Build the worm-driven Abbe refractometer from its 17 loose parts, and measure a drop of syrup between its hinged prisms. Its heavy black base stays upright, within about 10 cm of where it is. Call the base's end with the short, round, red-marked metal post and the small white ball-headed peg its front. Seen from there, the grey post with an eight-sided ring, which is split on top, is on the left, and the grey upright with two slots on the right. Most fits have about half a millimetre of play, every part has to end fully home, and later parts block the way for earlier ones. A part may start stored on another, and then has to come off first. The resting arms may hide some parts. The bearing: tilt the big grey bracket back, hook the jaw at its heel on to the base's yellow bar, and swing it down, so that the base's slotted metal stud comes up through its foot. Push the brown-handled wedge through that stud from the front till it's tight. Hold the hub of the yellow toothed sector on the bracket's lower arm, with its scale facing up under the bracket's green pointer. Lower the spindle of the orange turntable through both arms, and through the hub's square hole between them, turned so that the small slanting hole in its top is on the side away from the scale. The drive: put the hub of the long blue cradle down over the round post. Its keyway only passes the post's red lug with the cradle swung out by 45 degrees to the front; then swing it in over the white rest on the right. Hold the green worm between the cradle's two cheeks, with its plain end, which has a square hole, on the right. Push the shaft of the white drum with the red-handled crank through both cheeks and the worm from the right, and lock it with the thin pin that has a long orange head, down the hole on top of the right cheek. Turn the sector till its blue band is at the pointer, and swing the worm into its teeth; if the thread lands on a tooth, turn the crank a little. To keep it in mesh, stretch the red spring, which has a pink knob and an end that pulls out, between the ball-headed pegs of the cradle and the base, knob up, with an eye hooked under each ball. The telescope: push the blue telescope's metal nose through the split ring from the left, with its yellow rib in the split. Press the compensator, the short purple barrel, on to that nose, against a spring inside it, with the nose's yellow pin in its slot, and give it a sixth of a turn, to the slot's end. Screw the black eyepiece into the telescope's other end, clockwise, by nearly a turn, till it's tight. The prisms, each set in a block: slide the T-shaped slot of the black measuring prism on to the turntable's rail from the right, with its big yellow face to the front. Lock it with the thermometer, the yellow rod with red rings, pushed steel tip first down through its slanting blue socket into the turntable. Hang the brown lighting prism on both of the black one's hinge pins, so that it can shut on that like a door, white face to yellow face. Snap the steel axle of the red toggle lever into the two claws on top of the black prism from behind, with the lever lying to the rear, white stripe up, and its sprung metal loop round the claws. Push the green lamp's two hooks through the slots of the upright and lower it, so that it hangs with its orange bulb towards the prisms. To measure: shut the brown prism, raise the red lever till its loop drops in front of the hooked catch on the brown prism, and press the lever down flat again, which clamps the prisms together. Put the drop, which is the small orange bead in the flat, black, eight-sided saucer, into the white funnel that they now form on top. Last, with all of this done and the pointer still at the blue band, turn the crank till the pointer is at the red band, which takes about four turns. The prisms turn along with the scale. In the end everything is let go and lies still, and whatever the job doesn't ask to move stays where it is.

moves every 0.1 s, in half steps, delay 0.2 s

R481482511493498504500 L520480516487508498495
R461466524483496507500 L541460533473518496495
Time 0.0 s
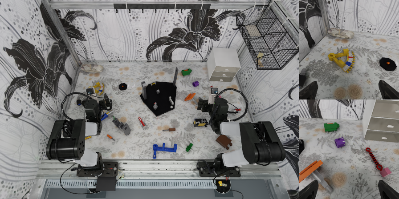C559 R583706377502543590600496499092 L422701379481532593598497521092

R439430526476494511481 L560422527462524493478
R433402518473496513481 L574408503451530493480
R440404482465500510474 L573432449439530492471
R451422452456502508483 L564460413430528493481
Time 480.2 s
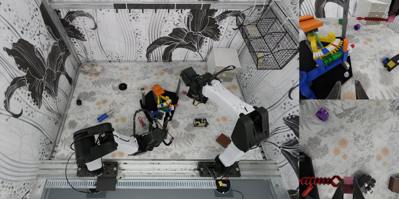C559 R561687363534587535587486452015 L519706340548535580587477457020

R391472434500422487490 L500492462454488416500
R391480441502424487490 L503490460451490415500
R399492457506432490490 L506492460448492417500
R403504473510440493490 L508494459446492418500
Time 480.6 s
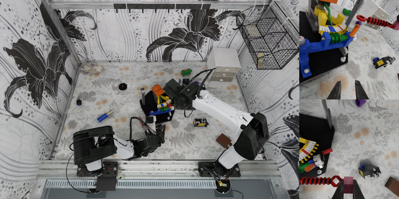C559 R541686352522587543597479493015 L516710333554536576577443473020

R422524495511454494490 L509496461445492420500
R435540510511466496490 L510498460445492423500
R460548522510478497490 L514506467443494429500
R474546528512486500490 L519510472442494431500
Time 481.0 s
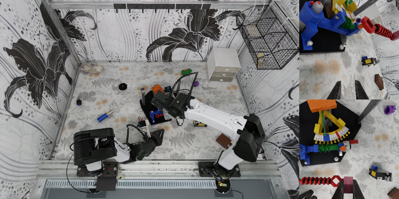C559 R528691348513587548595476518015 L515712327562535570554416494020

R483532527511490503490 L528506489456494444500
R488524527512494505490 L534500504468496458500
R490516524511496503490 L536492512481498469500
R494512522511496503490 L540484515489500476500
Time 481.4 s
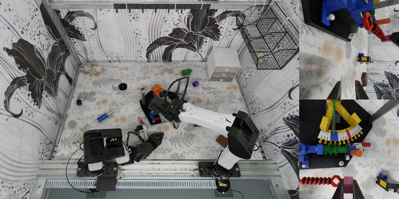C559 R526700349511586549594474523015 L516718324567537565535408517020

R495502516508498502490 L531482511495500482500
R496494514508498502490 L520482507498502488500
R495488512508498502490 L514484504499500489500
R497488511507498501490 L512486505499500489500
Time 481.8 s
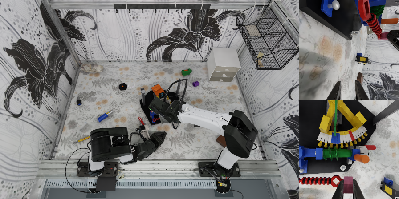C559 R525703351510586550594475524015 L520718325569535564529406520020

R499488507507498501490 L512486505500500491500
R499490507506498499490 L511486503500500491500
R501490506506498499490 L510484506500500491500
R501488506506498499490 L510484506498500492500
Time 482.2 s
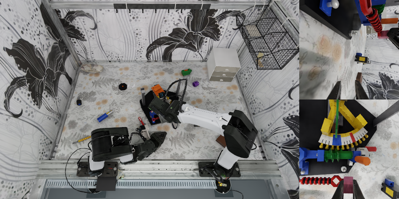C559 R525703351510586551594475524015 L520718325569535564528406520020

R501488506506498499490 L509486504498500492500
R501488506506498499490 L509486504498500492500
R501488506506498499490 L509486504499500494500
R501488506506498499490 L509486504499500494500
R501490506 L509486504499500494500
R500490504 L509486504499500494500
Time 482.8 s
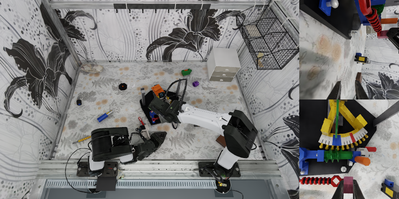C559 R525703351510585551594475524015 L520717325569534564528406520020

R499492503 L509486504499500494500
R499492503 L509486504499500494500
R501492502 L506488503499500494500
R501492502 L504490503
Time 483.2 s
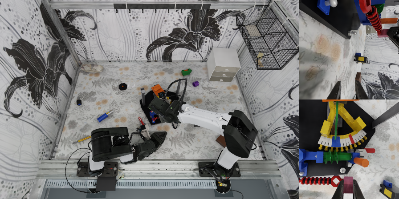C559 R525703352510585552593474524015 L520717326569534564527406521020

R498492501 L503494501
R500492500 L503494501
R500492500 L503494501
R500492500 L503494501
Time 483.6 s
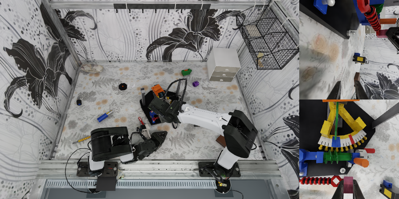C559 R525703352511584552593473524015 L521716326570533563526406521020

R500492500 L502494499
R501492502 L502494499
R501492502 L503494501
R500494500 L503494501
R500494500 L503494501
R498492501 L500494500
R498492501 L500496500
R498492501 L500496500
R498496501
R498502501
R497506499
R497508499
R496508500
R496510502
R496514502502502504490
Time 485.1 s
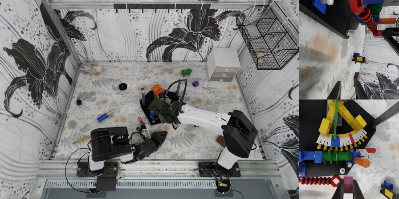C559 R525704352510584553593473524015 L521716326570533563525406521020

R496516502
R496512502
R496506502
R496504502
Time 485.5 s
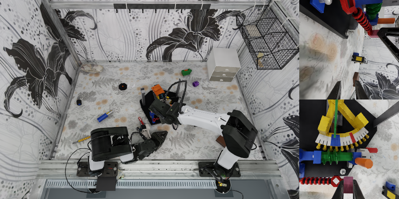C559 R525706352510584553594474524015 L521716326570532563525405521020

R497506499
R497506499
R498506501
R497506499
R497506499
R499506498
R499506498
R500506500
R497504499
R497504499
R497504499
R497504499
R497510499
R497514499
R497514499
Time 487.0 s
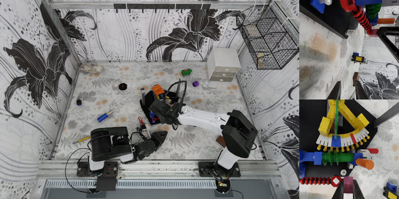C559 R525706352509584554594475523015 L521716326570532563525405521020

R499512498
R499508498
R497506499
R497504499
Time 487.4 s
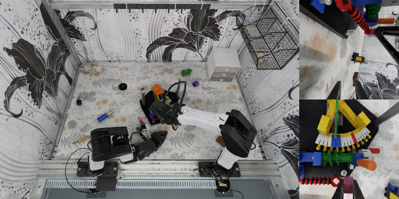C559 R525707352509584553594475523015 L521716326570532563525405521020

R497504499
R497504499
R497504499
R499504498
R497504499
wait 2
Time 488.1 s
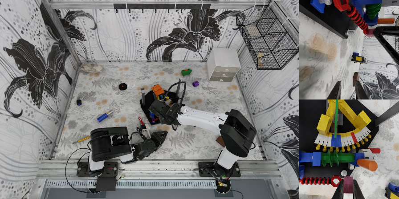C559 R525707352510584553594475523015 L521716326570532563525405521020

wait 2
R499506498
R499510498
R500510500
R502508499
hold
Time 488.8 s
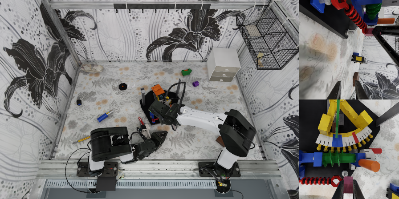C559 R525708352510584553594475523015 L521716326570532563525405521020

hold
hold
hold
hold
R502502499
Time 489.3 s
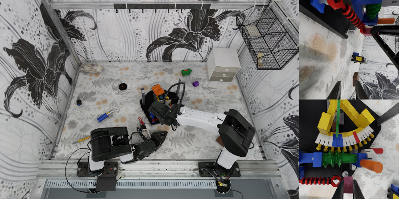C559 R525709352510584553594475523015 L521716326570533563525405521020

R502504499
R502506499
R500506500
R500506500
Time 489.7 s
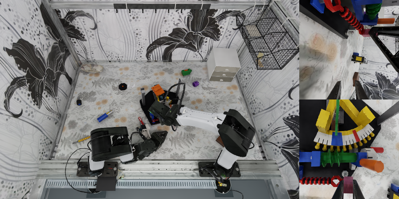C559 R525710352510584553594475523015 L521716326570533563525405521020

R502504499
hold
hold
hold
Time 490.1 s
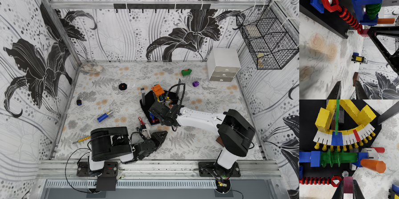C559 R525710352509584554594475523015 L521716326570533563525405521020

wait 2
R500506500502500499490
R500510500
R498512501
R498514501
R496510502
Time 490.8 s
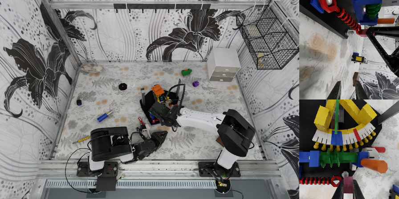C559 R525711352510584554594475523015 L521716326570533563525405521020

R496504502
R498504501
hold
hold
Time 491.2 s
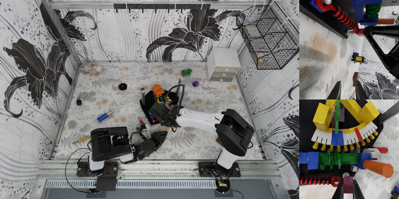C559 R525712352509583554594475523015 L521716326570533563525405521020

hold
R505502502498500501490
R511502503
R516502505497500504490
R517504502
R520502503496500505490
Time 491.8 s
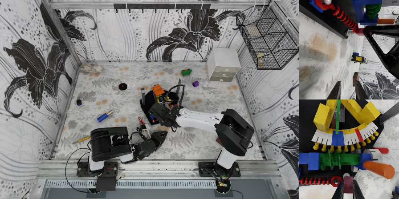C559 R525712352509583555594475522015 L521716326570533563525405521020

R524502503496500505490
R527500504
R530498504496498502490
R531496503496498500490
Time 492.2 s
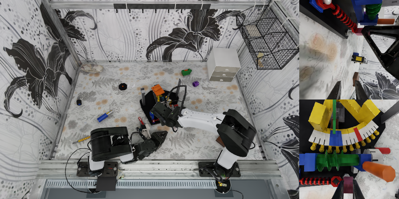C559 R525713352505584554596480522015 L521716326570533563525405521020

R536496503496498500490
R531494503
R529492503
R525492504
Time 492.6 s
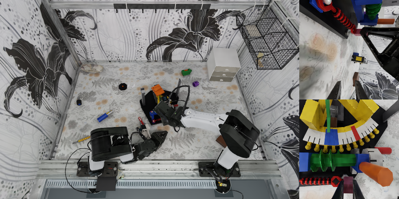C559 R527714352501585553596484524015 L521716326570533563525405521020

R526492502
R526492502
R526492502
R526492502
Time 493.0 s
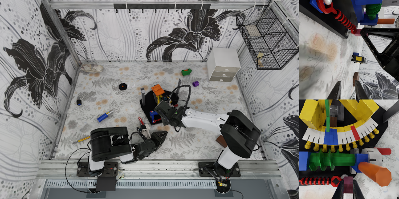C559 R527714353501585553596484525015 L521716326570533563525405521020

R526492502
R522492502
R514494501
R510496501
R507496501
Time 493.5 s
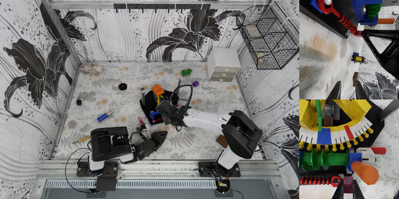C559 R529713353502585552596483524015 L521716326570533563525405521020

R507496501
R507496501
R507496501
R507496501
R507496501
R505496502
R504496500
R503498501
R503498501
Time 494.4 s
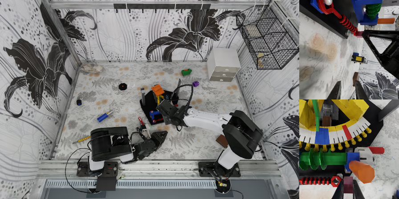C559 R529713353503585552596483524015 L521716326570532563525405521020

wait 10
R503502501503502501490
R504506500
R503506501
R503506501
R500506500
R500506500
R500506500
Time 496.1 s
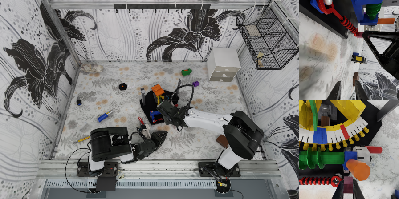C559 R530713353502585553596483523015 L521716326570532563525405521020

R500506500
R501506502
R501506502
R500506500
R500506500
R501506502
R500506500
R500504500
R501504502
R501504502
R503508501500502504490
R503510501498502508490
R503512501497502511490
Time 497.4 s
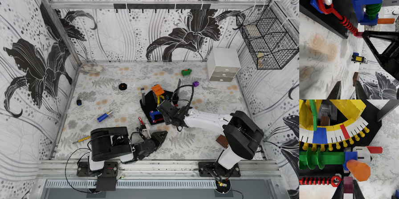C559 R530713353502585553596483523015 L521716326570532563525405521020

R501514502495500512490
R499514503495500512490
R499514503495498512490
R499514503495498512490
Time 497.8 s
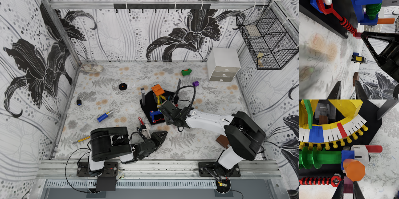C559 R531714353499585553596487523015 L521716326570533563525405521020

R498514501495498512490
R496514502496498514490
R496514502496498514490
R496514500494498515490
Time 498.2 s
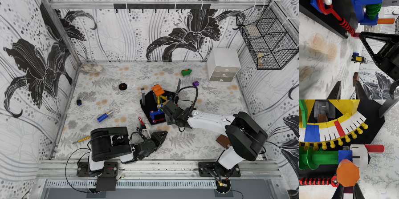C559 R531716353495585552597491523015 L521716326570533563525405521020

R494514501493498513490
R494514501493498513490
R496514500495498512490
R495512498497498511490
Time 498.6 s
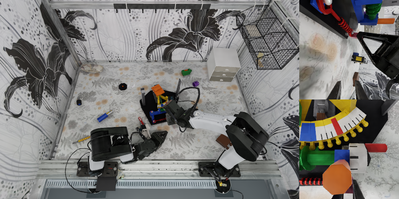C559 R531717353491586551597496523015 L521716326570533563525405521020

R493508499498498508490
R493506499497498506490
R493506499496498505490
R493506499496498505490
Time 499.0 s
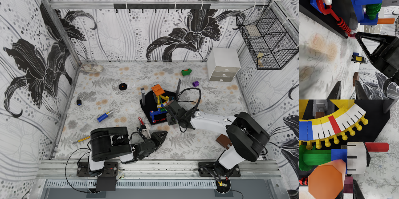C559 R532718353489586551597499523015 L521716326570532563525405521020

R493506499496498505490
R493506499496498505490
R495506498496498505490
R493506499496498505490
R493504499
R493504499
R493504499
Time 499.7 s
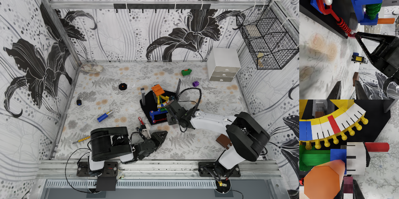C559 R532718353489586550597500523015 L521716326570532563525405521020

R493504499
R493504499
R493504499
R493504499
R493502499
R495502498
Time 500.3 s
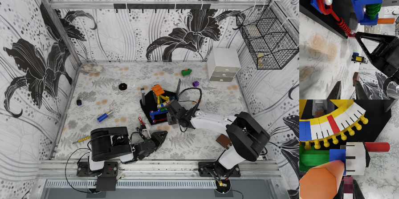C559 R532718353488586549597500523015 L521716326570533563525405521020

R490502499
R487500498499498498490
R487502498
R488502500
R492500498
R492502498
R492502498
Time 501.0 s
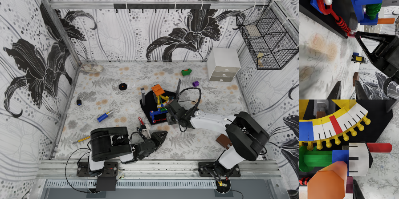C559 R531718353488586549597500524015 L521716326570533563525405521020

R492500498
R492502498
R492502498
R493500499
R493502499
R492500498
R492502498
R493500499
R493502499
R495500498
R497500499
R500500500500500500490
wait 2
R500500500500500500514
R500500500500500500511
R500500500500500500509
R495500498
R493500499
R493500499
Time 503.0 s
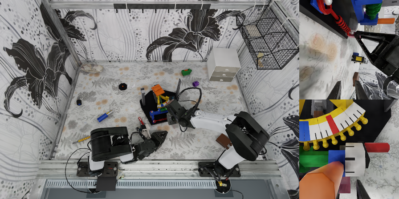C559 R532718353489586549597500523026 L521716326570533563525405521020

R497500499
R503500501
R502484492
R503470480
R505456472
R505444468
R504456475
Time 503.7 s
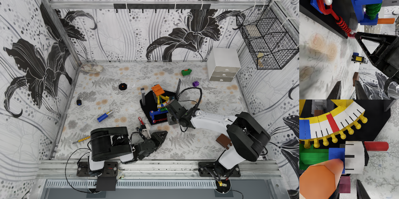C559 R532716352489587549597499524026 L521716326570533563525405521020

R499470485
R487482493
R482484496502498508500
R478482501503498510500
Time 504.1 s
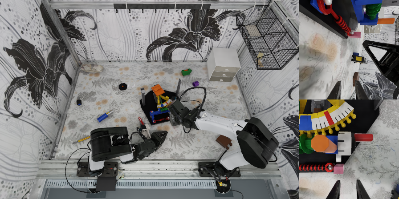C559 R536713349492587548597496523026 L521716326570533563525405521020

R476482502504498511500
R476480502504498511500
R476480502504498511500
R476480502504498511500
R476480502504498511500
R474480503506498511500
R476480502506498511500
R477482503505498509500
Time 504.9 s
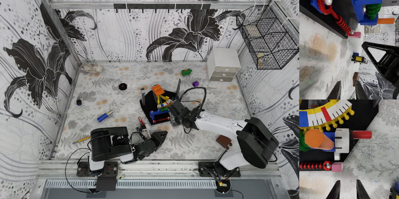C559 R536713349492588547597496523026 L521716326570533563525405521020

R481484506505498509500
R482484505505498509500
R482486505505498509500
R481486506505498509500
R482486505505498509500
R482486505503498510500
R482486505505498509500
R482486505505498509500
R482486505505498509500
R482486505504498507500
R482486505504498507500
R482488505502498508500
R483488507502498508500
R483488507502498508500
R483488507502498508500
R493464495502498508500
R500440484502498508500
R522410495500496504500
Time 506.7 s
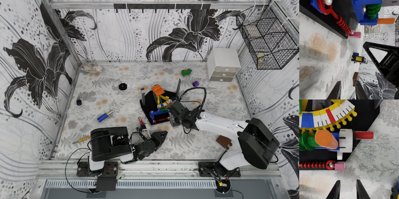C559 R535712348491587548597497523026 L521716326570533563525405521020

R541400508493494499500
R548426533488490495500
R550460546484486491500
R542488543480480488500
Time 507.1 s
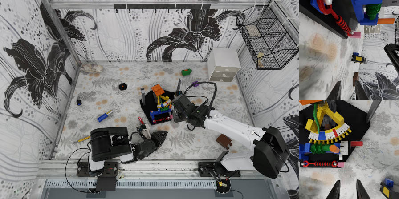C559 R539695352487585552598502522026 L521716326570533563525405521020

R533504548481476490505
R530506554483474493505
R527504558486476496500
R529504562490476499505
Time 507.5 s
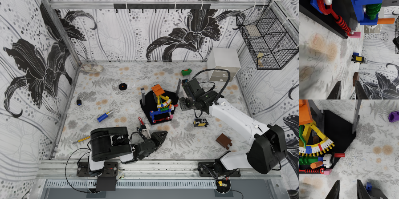C559 R547691363489588546597499525030 L521716326570533563525405521020

R530508563491476500505
R531512561492478502500
R532516562495478503505
R532518562496478502505
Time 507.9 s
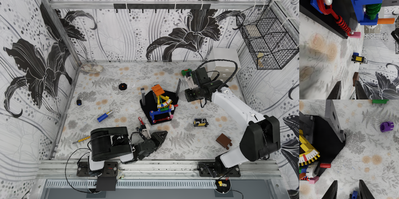C559 R555691374488589544595499530035 L521716326570533563525405521020

R533518561497478504500
R535522565500480504505
R536524567501480506500
R534526566503480505500
